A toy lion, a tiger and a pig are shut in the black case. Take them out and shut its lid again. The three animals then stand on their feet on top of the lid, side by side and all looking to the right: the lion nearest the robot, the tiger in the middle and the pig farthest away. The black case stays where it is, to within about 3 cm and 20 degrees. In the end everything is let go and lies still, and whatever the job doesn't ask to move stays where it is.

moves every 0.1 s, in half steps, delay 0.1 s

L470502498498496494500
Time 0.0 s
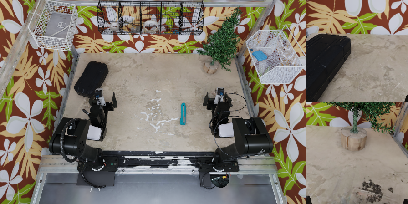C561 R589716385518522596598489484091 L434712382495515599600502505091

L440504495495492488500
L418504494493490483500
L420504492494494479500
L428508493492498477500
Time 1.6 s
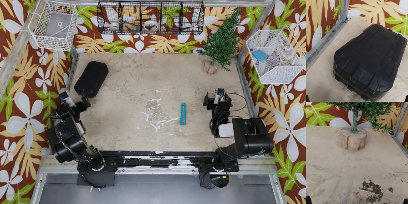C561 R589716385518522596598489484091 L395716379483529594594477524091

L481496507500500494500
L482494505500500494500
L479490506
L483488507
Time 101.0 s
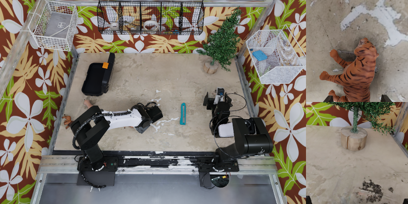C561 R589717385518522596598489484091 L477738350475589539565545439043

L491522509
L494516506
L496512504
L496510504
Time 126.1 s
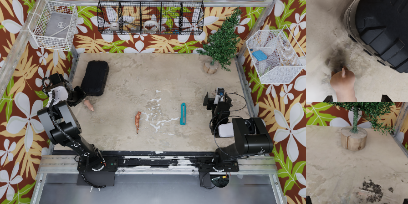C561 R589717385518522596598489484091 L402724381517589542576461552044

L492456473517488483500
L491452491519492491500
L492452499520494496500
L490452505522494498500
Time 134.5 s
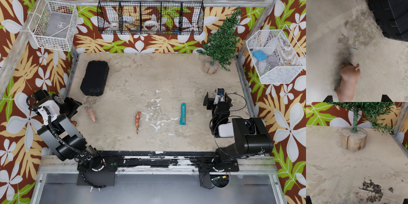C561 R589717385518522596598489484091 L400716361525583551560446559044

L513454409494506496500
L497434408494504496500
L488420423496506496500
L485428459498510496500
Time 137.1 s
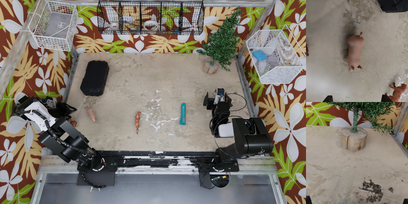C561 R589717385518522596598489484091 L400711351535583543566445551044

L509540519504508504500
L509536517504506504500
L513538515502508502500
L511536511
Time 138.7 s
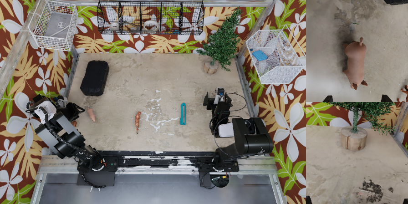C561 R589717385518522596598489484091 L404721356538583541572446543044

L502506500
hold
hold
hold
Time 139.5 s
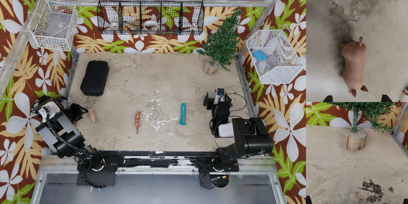C561 R589717385518522596598489484091 L409727357541583539571445544044

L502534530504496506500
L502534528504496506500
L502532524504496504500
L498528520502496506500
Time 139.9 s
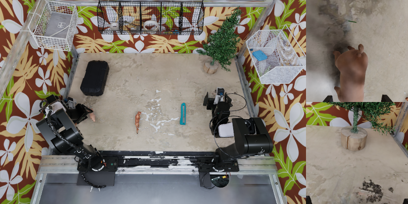C561 R589717385518522596598489484091 L411732360540582540571444544044

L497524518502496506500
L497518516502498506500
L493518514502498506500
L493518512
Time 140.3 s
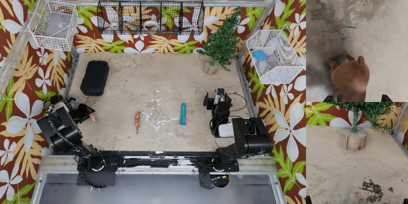C561 R589717385518522596598489484091 L412735362540582541571444544044

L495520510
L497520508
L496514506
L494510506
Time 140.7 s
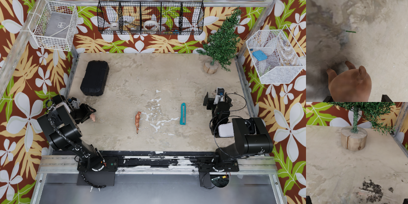C561 R589717385518522596598489484091 L414738363540582541571444543044

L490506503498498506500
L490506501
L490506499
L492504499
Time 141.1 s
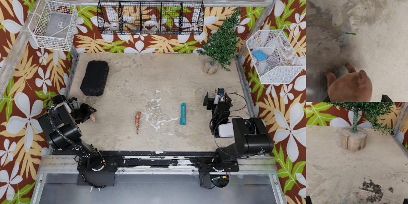C561 R589717385518522596598489484091 L413738364539582541571444544044

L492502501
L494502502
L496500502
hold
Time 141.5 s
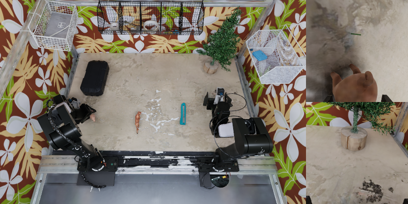C561 R589717385518522596598489484091 L413739363538583540571446545044

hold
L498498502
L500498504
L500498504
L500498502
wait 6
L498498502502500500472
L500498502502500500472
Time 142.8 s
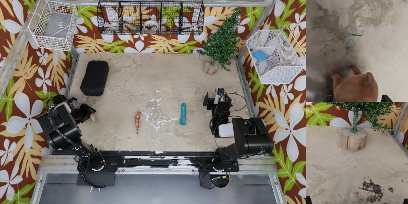C561 R589717385518522596598489484091 L412739364537583541572446545032

L500498500502500500484
L500498500500500498486
L500498500500500498486
L502498500500500498486
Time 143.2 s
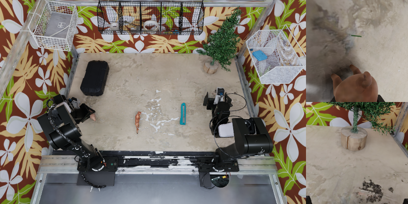C561 R589717385518522596598489484091 L412739364537583541572446544031

L502488500
L502478500
L502462500
L504448498
L504456496
L506470494
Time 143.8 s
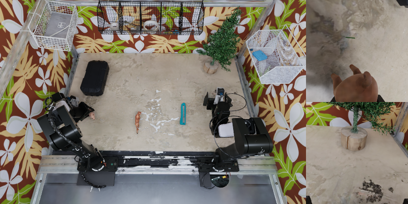C561 R589717385518522596598489484091 L412733365537583541572446544031

L509488491
L509492491
L506492494
L504492496
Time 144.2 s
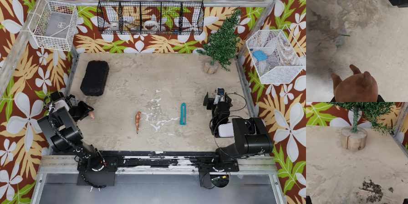C561 R589717385518522596598489484091 L412733364537584540572446545031

L504492498
L502492500
L502496500
hold
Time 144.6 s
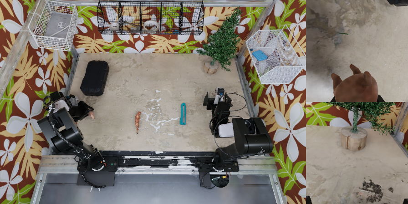C561 R589717385518522596598489484091 L412732364538583541571446544031

hold
hold
hold
L504486500500484502490
L506470500500468502490
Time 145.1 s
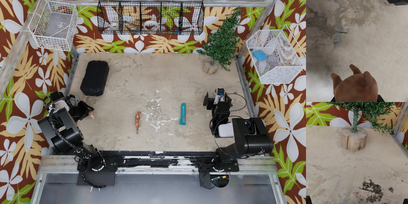C561 R589717385518522596598489484091 L413731364538583541571446545031

L505462508500452502490
L505466516498444500490
L498476532494440500490
L491480541492436499490
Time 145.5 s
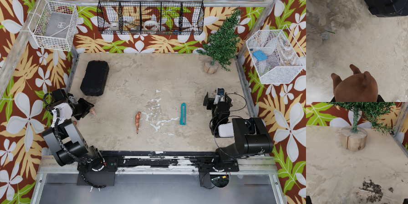C561 R589717385518522596598489484091 L416722366528582550560444557031

L481480559494434500490
L474472576498432504490
L465464596502434506490
L462468605502438506490
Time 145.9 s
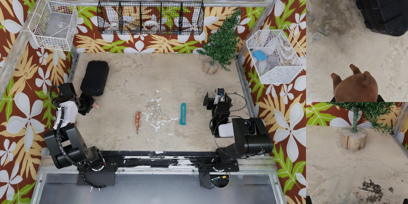C561 R589717385518522596598489484091 L417718375516584552543446573031

L461480595502444506490
L463486591502450506490
L465488594501454508490
L464486602501458508490
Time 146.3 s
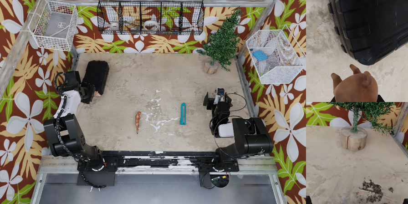C561 R589717385518522596598489484091 L416715389506584554527447581031

L466492580501466508490
L466496574501468508490
L468500574499470508490
L471500590499472508490
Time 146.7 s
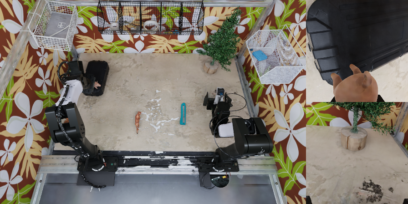C561 R589717385518522596598489484091 L413712402498584555517446583031

L474504572499478508490
L473508566497478508490
L473510568495480508490
L471508586495480508490
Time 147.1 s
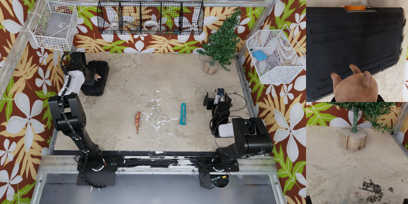C561 R589717385518522596598489484091 L411711414494583555510446583031

L477512564495484508490
L477518560495484508490
L475520562493484508490
L474516572495486508490
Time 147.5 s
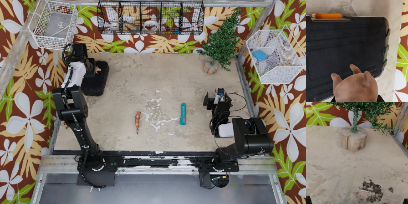C561 R589717385518522596598489484091 L410710426491583555506445584031

L476524574495488508490
L477530562491488507490
L478532556491490507490
L481532535491490507490
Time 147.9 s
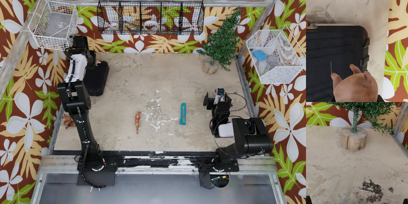C561 R589717385518522596598489484091 L408709439490582556504444583031

L485546511491492507490
L486554501491492507490
L486556503493492508490
L486560505495494508490
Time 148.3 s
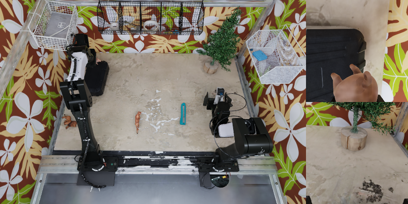C561 R589717385518522596598489484091 L408712440490584554503446584031

L485556509497494510490
L485552509497494510490
L485546511499494510490
L487548511499494510490
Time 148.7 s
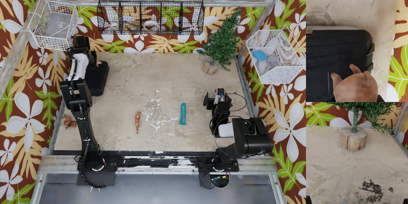C561 R589717385518522596598489484091 L408715440490584553503447585031

L487554509499494508490
L487546509499494508490
L485538509499494508490
L485530511499494508490
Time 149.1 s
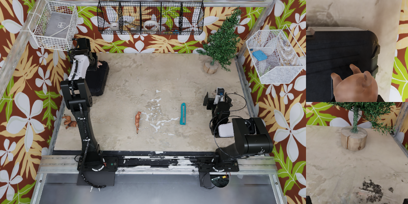C561 R589717385518522596598489484091 L408718439490584553503447585031

L485530509499494508490
L485530509499494508490
L485530509499494508490
L488530505497494508490
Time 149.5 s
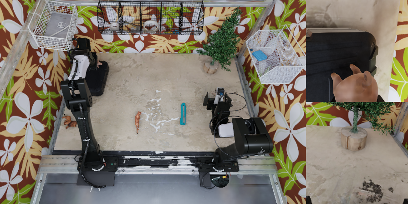C561 R589717385518522596598489484091 L407719440488584554503446584031

L492524501498496506490
L496512500
hold
hold
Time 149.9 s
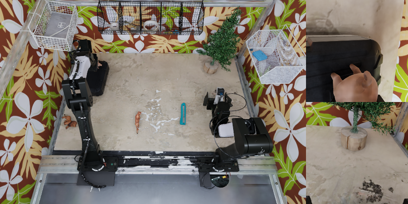C561 R589717385518522596598489484091 L406722441485583553503447585031

L500502496
L500502496
L500502496
L500502496
L500502496
L500500496
hold
L500500496
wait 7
L502502496498500500514
L502500496498500500511
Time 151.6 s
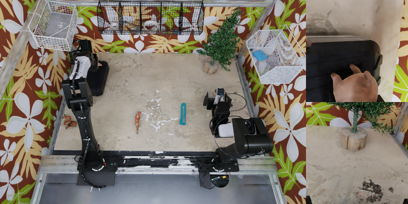C561 R589717385518522596598489484091 L406722441485583553503447585032

L500500496498500500509
L500494504
L500492506
L500494506
L498478504504500500511
